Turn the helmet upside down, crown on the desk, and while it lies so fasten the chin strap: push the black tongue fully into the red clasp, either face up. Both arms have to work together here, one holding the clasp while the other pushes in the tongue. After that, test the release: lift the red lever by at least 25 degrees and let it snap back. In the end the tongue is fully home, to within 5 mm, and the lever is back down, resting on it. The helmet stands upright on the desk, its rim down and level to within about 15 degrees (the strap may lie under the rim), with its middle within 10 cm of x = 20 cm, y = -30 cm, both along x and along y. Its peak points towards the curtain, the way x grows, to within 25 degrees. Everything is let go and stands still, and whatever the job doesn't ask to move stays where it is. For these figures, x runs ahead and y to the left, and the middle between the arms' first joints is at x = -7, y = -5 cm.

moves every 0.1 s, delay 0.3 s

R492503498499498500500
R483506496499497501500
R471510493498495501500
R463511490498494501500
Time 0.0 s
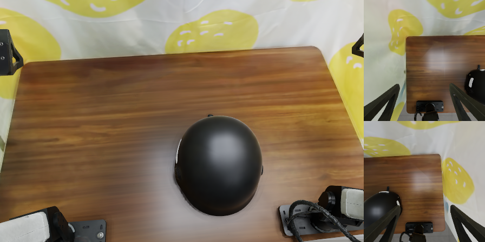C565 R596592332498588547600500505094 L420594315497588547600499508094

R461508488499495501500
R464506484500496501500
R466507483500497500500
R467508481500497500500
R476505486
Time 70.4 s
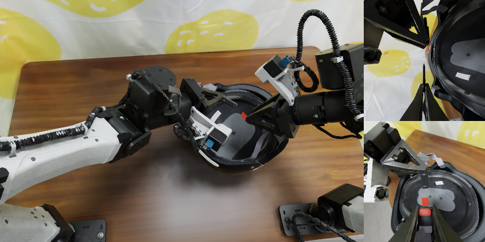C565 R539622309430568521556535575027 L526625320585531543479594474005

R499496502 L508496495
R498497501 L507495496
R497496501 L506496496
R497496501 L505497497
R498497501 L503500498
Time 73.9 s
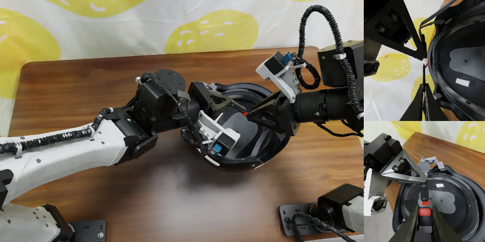C565 R539620310429567522556534576027 L530624317586530541480594473005

hold
hold
hold
hold
hold
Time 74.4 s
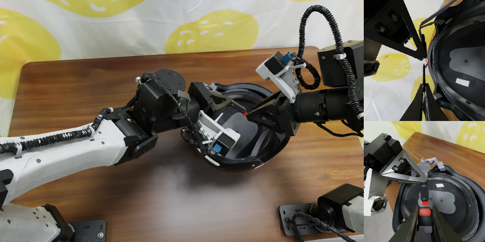C565 R539620310429567522556534576027 L530624317586530541480594473005

hold
L501500499
L502500498
L504500498
L505500497
L506500498
L506500498
L505501499
L505503499
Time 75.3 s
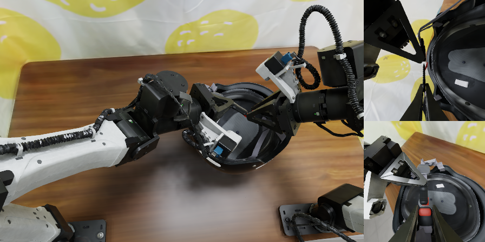C565 R539620310429567522556534576027 L531624315587531539479594473005

L503505498
L501507498
L500508499
L500508499
L500508498
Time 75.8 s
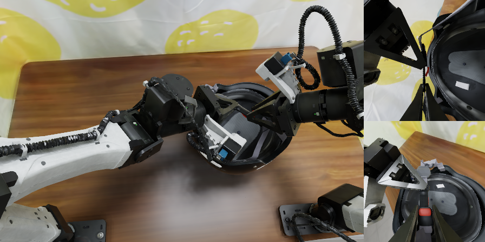C565 R539620310430568522556534576027 L533624314587530540479594475005

L500508498
L500508499
L500508499
L499508498
L499508497
L499508497
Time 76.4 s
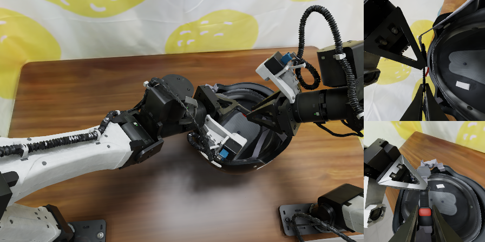C565 R539620310430568522556534576027 L533624315586530541479595475005

R500498499 L499505497
R500496499 L499503497
R500494499 L499501497
R500492499 L499498497
R501492499 L499498497
R501492499 L499498497
R501492500 L499498497
R500492499 L499498498
R500492499 L499498498
R499492500 L499498498
R499492502 L498498499
R499493503 L497498500
R498494504 L497499500
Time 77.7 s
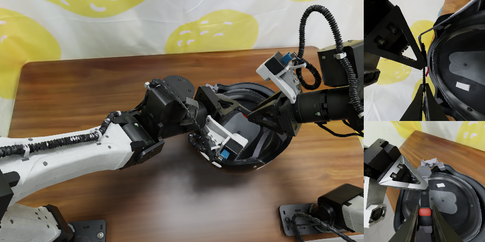C565 R539620309430568521556535575027 L534624314587530540480595474005

R498495503 L497500500
R498497503 L497501500
R499497503 L498502500
R499497503 L499502500
R498498503 L499502501
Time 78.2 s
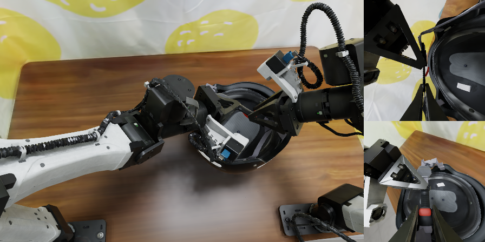C565 R540619309430569521556535575027 L534623314587529541480594474005

R498498503 L499502500
R498498503 L499502500
R499498503 L499502500
R499498503 L499502500
R499498503 L499502500
R499499502 L500503500
R499499501 L500503499
L500503499
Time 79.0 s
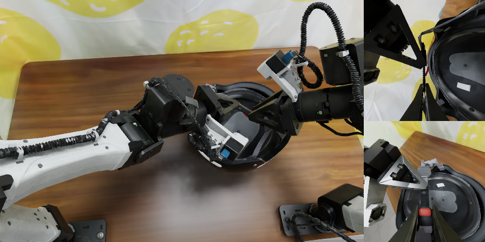C565 R539619309430568521556535575027 L533623314586530541480594473005

L500503499
L500503499
L500503499
R499498502502500500490 L502502497
R499496503503499501490 L504502494500502501495
R497495505504499501490 L507501491500504500495
R496493506505499502490 L509500488499505500495
R495491508506499503490 L512499484499507499495
R494488510507499504490 L516499479499509499495
R493487511508499504490 L518499475499511499495
R492485512509499505490 L521498471499512499495
R491483513510498505490 L525497467499514498495
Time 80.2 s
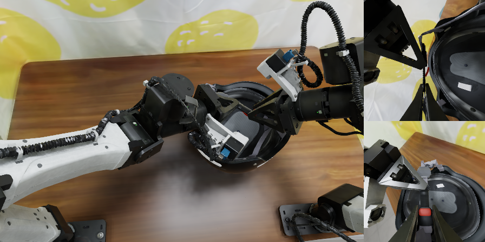C565 R539618310430568521556534576027 L533622314586529541480594474005

R490481514510498506490 L528496463498515498495
R490481514510498506490 L528497463498516498495
R489480515511498506490 L529497461498517497495
R489479515511498507490 L530497459497518497495
R489478515512498507490 L532496457497518496495
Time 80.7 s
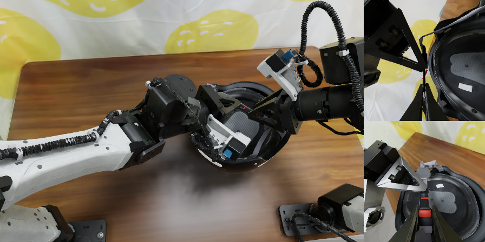C565 R539618310430568522556534576027 L534622314586530542480595474005

R488478516512498507490 L533496456497519496495
R488477516512498507490 L534496454497520496495
R487477516513497508490 L536495452497521496495
R487476516513497508490 L537495451497522495496
R487476516513497508490 L538494450496522495496
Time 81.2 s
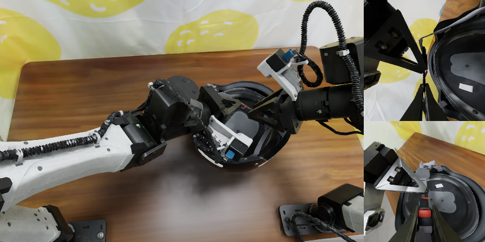C565 R539618310430568522557534575027 L535622314585530544480595475005

R487476516513497508490 L538494450496522495496
R486476515513497508490 L537494450496523495496
R486476515513497508490 L537494450496523494496
R486476515513496508490 L537494449496524494496
R486476515513496508490 L537494449496524494496
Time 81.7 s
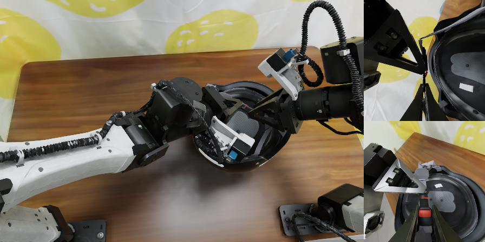C565 R540619311430568523557533575027 L535622314584531546479595475005

R485476515513496508490 L536494449496524494496
R485476514513496508490 L536494449496524494496
R486476515513496508490 L536494449496524494496
R486476515513496508490 L536494449496524494496
R485476515513496508490 L536494450495525494496
R485476515513496508490 L537494450495527493496
R484476515513496508490 L537494450495529493496
R484475515513496508490 L537493450495531492496
R483475515512496509490 L537493449494532492496
R482475515513495509490 L537492449494533491496
R482474514513494509490 L536491448495532491496
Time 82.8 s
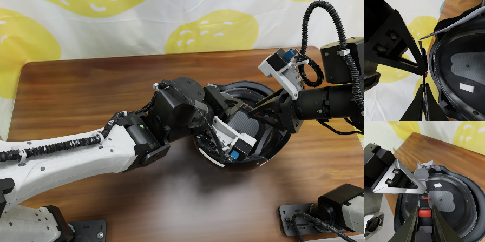C565 R540619311431569524558533574027 L536622314583531546479594475005

R481473513514493509490 L535490447496531492496
R481472513514493510490 L535489446496529492496
R481472513514493510490 L535489446496529492496
R481472513514493510490 L535489447496529492496
R481472513514493510490 L535489447496529492496
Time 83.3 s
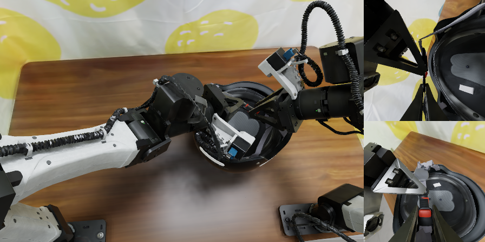C565 R540620312432570524560533572027 L536623315585531542479594474005

R481472513514493510490 L535489446496529492496
R481472513514493510490 L535489446496529492496
R481472513513493511490 L534489447497529492496
R481472513511492513490 L534489447497529491496
R481472512510492514490 L534489447497529491496
R481472512508492516490 L534489447497529491496
R481472512508492516490 L534489447498529491496
R481473512508492516490 L533490448498528491496
R485476511508494512490 L529493452498525493495
R485476511509494511490 L529493452498525493495
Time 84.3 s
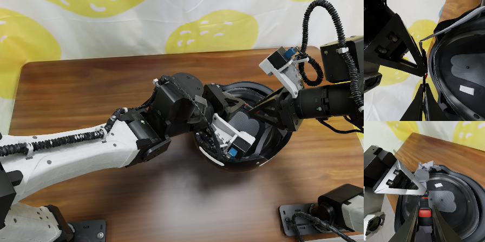C565 R540619312429567522558538572027 L537622314586530540479594474005

R485476511509494511490 L529493452498525493495
R485476510509494511490 L529493452498525493495
R485476510509495511490 L529493452498525493495
R485476510510495510490 L529493452498525493495
R485476510510495510490 L529493452498525493495
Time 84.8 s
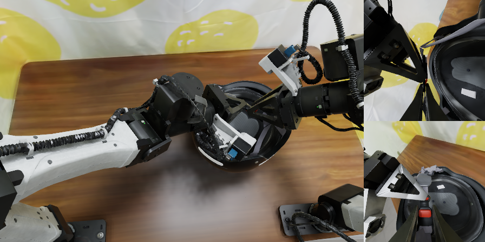C565 R539618312427565520555541573027 L537622314587529539480594474005

R486476511510495510490 L529493452498525493495
R488479510509496509490 L526494457498522494495
R489481509508496508490 L523494462498519495495
R491484507507497507490 L518495469499516497495
R493487506505497505490 L514496476499512498495
R494490505504498504490 L510497482499509500495
R495493504503498503490 L508497486500506501495
R496494503503499502490 L506498488500505501495
R497495502502499502490 L504498491500503501508
R498497502 L503499494500502501500
R500499501501500500490 L502499496501501502500
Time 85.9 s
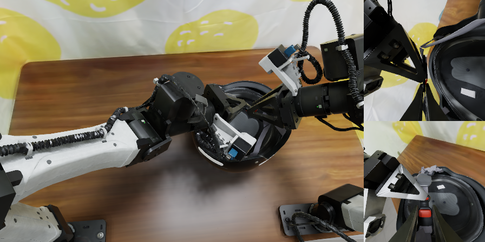C565 R539618312426565519555541573027 L537622314587530539479594474005

L501500497
R500501499 L502500497501501502514
R501501499499500499490 L502501497
R501502498 L504498497
R502503497 L506494498501500499494
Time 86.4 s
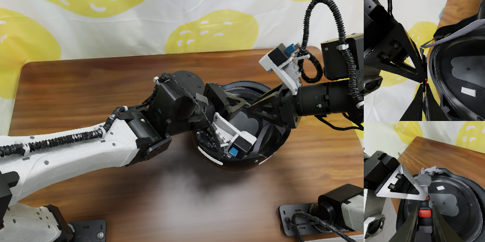C565 R539618313426564520555540573027 L537622314586531540478594473008

R502503497 L506493498
R502503497 L506493499501500499504
R502503497 L506494498501500499511
R502503497 L506492499501500499508
R502504496 L506490499
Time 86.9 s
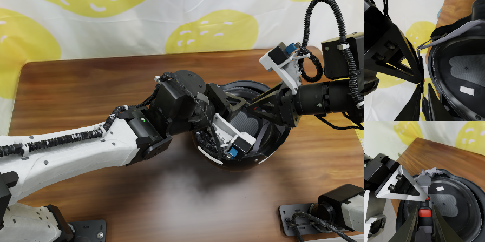C565 R539617313426564521555540574027 L537623314586533539476593473015

R501504496 L506489500502500498500
R501504496 L506490500502500497500
R502504497 L506489500502500497500
R501503497 L506489500503500497500
R501503498 L506489500503500497500
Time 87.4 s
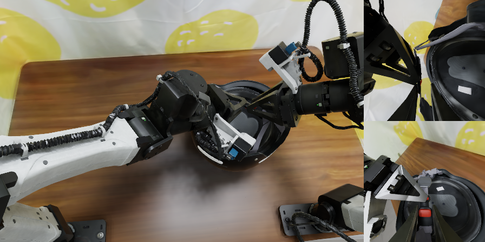C565 R539617313426564521555540574027 L537623314585535539474593472024

R501503498 L506488501503500496500
R501502499 L505488502503500496500
R501502499 L505488502503500496500
R501502499 L504489503503500496500
R501503499 L504489503502499496500
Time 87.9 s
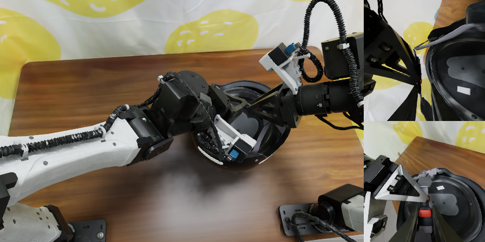C565 R539618313426564520555540573027 L537624313585536538474592472024

R501503499 L503490504502499497500
R500503499 L503490504502499497500
R500503499 L502490504502499497500
R500503499 L502491503502499497500
R501503499 L502492502502500497500
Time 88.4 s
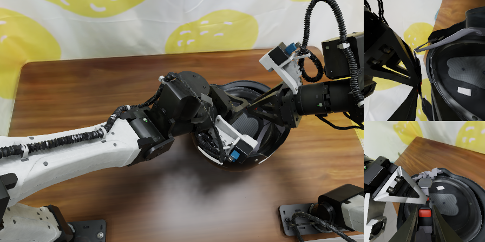C565 R539617313426564520555540573027 L538623313585536538474592472024

R501503499 L501492502502500497500
R501503499 L501493502502500497500
R500503499 L501494501
R501503498 L500497501
R501503498
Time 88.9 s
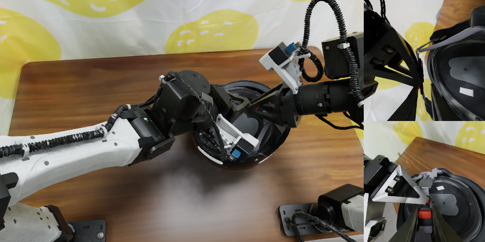C565 R539617313426564520555540573027 L538622313586534539475593473024

R501503498
R501503498
R501503498
R501503498
R501503498
R501503498
R501503499
R501503498
R501503498
R501503498
R501502499
R500502499
hold
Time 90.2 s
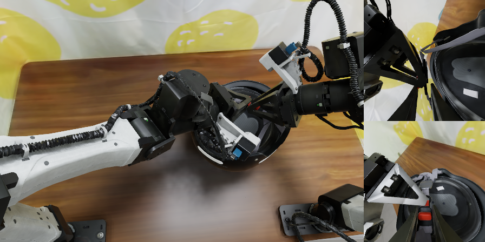C565 R539617313426564521555540574027 L539621313586532539477594475024

hold
hold
hold
hold
hold
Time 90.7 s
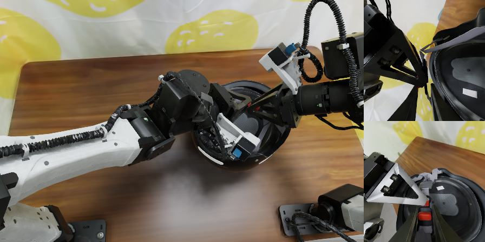C565 R539618313426564520555540573027 L539621313586532539476594474024

hold
hold
hold
hold
hold
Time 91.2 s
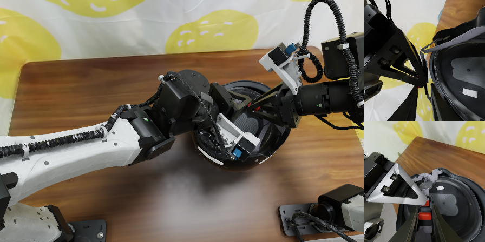C565 R539618313426564520555540573027 L539621313586532539476594474024

hold
hold
hold
hold
hold
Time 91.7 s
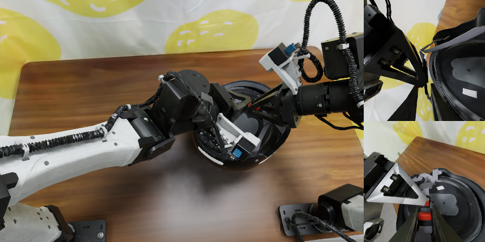C565 R539618313426564520555540573027 L539621313586532539476594474024

hold
hold
hold
hold
hold
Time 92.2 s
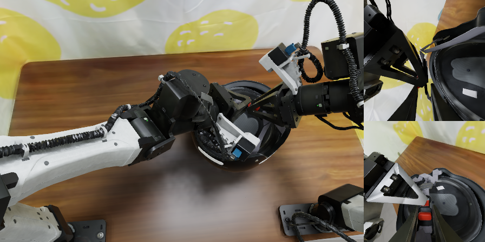C565 R539618313426564520555540573027 L539621313586532539476594474024

hold
hold
hold
hold
hold
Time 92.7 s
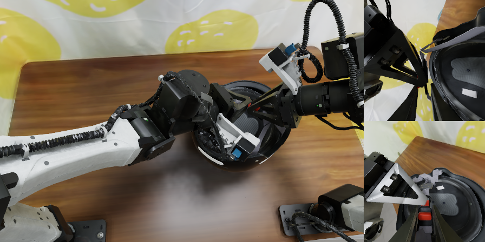C565 R539618313426564520555540573027 L539621313586532539476594474024

hold
hold
hold
hold
hold
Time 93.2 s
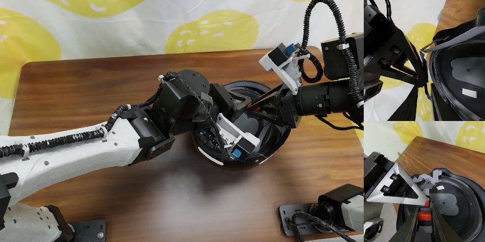C565 R539618313426565520555540573027 L539621313586532539476594474024

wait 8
L498498498
L496497496
L495496495
L493495494
L490494493
L489494492
L491495494
R500497500 L493500496498499503500
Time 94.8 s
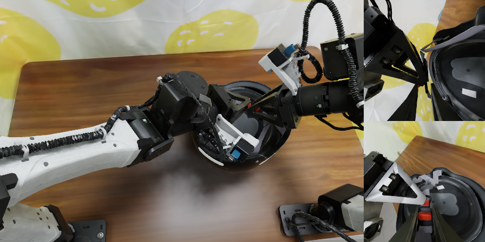C565 R539618312427565520555540573027 L538621313587532539477594475024

R500498500 L495501497498499503500
R500498501 L495502497498499503500
R500498500 L495501497498499503500
R500498500 L495502497498499503500
R500498500 L495502497498499503500
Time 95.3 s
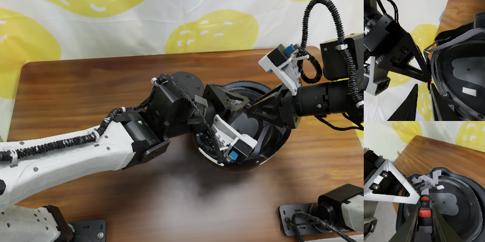C565 R539618312427565520555540573027 L537619312587530539478595476024

R500498501 L496502498
L498503499
L499504500
L500504500
L500504501
L500503501
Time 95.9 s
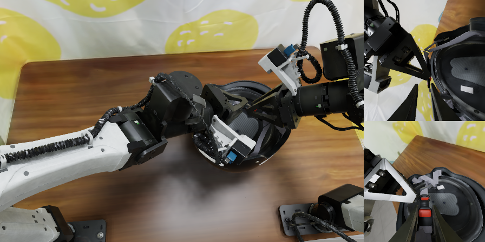C565 R539618312426565520555540573027 L536618311587531539477594474024

L500502501
L500502500
L500502500
L500502500
L500502500
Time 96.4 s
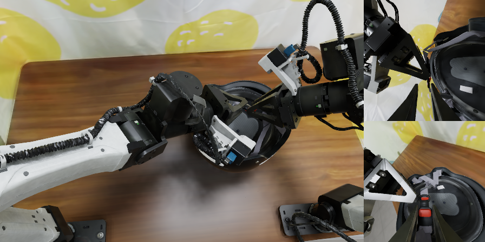C565 R539618312426565520555540573027 L536619311587532539477594474024

L500502500
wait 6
L495497498
L489494495
R499501500500499500490 L480488491499500501511
R499503501499499499490 L472486488497499502511
R498510501496497495490 L472497489488498508528
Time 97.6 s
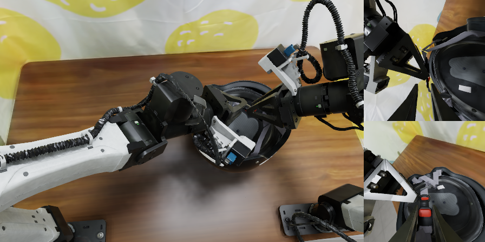C565 R539618312427565519555540573027 L535619310586533539476594474024

R498517502494495491490 L475510489480498514522
R499515501495495491507 L480519492476497518516
R499511499497495492500 L482518492475497517505
R501504497500496495520 L481520489476497517500
R501500498500497497520 L481522488476497517500
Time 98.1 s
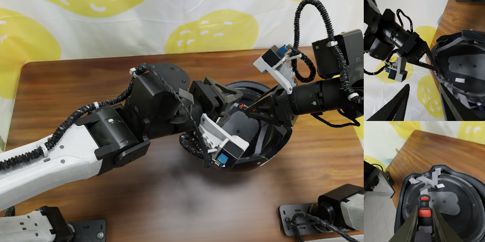C565 R538622313429569515556542571027 L528610306584538538473591468057

R506484497501497497521 L481524486475496519500
R511469496500498498509 L481526484474495520500
R520456501505503497507 L483530482474494522500
R529454505507508496500 L483533480474493523500
R537458510512515494500 L486534481477492523500
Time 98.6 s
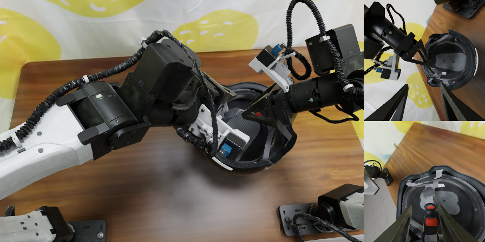C565 R538620314431572512555541573052 L524609303575559531462576448061

R542458516518521493500 L488534479479493523500
R546457517522526493500 L491534480481493522500
R549454518524530494500 L493533482482493522500
R552449518524533496500 L495533483483492522500
R553443519526534497500 L496533483484492522500
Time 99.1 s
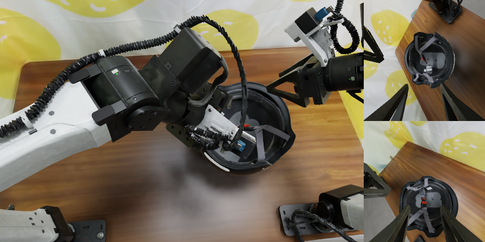C565 R549601319437569534567527569057 L521613297558579520453553430061

R553439514527534499500 L497532483485492522500
R553438509527534500500 L497532483486492522500
R552438501526533502500 L497531483487492522500
R552437497526533504500 L496531482488492522500
R545445496523528504500 L494528485489493520500
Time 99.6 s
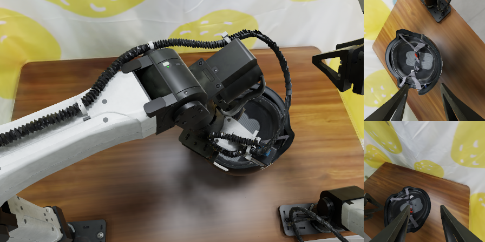C565 R566583322459556572589506545057 L524619292540591511449532420061

R539452496520524504500 L492526487490494519500
R526465498515517503500 L490521491492495515500
R517477502510511502500 L488518493494497512500
R511484502507507501500 L488516494495498510500
R508485501507505501500 L490514495496499508500
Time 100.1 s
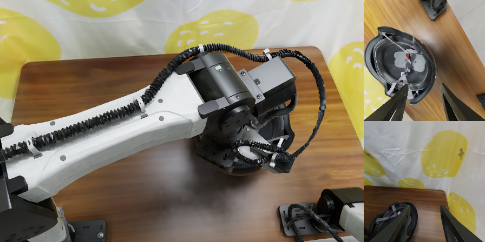C565 R581565318484534593599500517057 L527624288525597505451517414061

R508485501507505501500 L491514495496500508500
R507486501506505501500 L492514496496500507500
R506487500506504501500 L493513496496500507500
R504491499504503501500 L495510497497500505500
R502493499503501500500 L497505498
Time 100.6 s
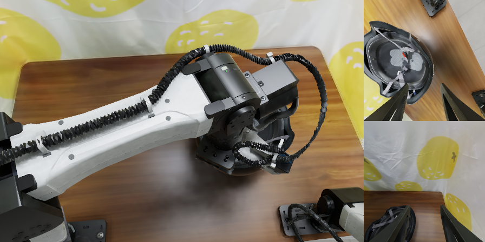C565 R583563318489531594599500512057 L526626287521598503453513413061

R501497500 L498501499
hold
hold
R498502500
R499502500
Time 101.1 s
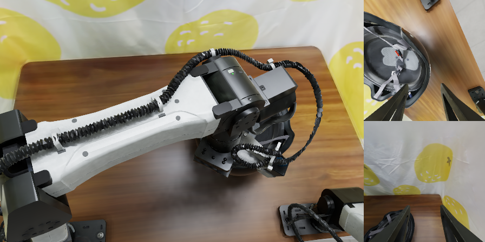C565 R585560318492527596600501508057 L524629286515599501452508413061

R499502500
R498502500
R498502500
R498502500
R498502500
R498501500
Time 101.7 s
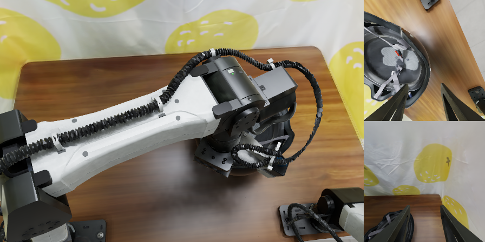C565 R585560318493527596600501507057 L524629286515599501452508413061

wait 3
L504505498501500499500
L508511496502499499500
L509524497503499501500
L510531499504499503500
L508527502505498503500
L508527506506498503496
L506526507506498504500
L505526507505498504500
L504524506505499504500
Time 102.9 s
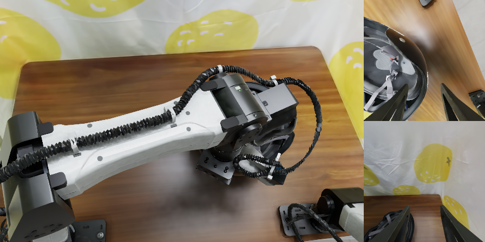C565 R585560318492527596600501508057 L525635284513599501452507412060

L502521505504499504500
L502518504504499503500
L502518504504499503500
L502519504504499504500
L502519503504499504500
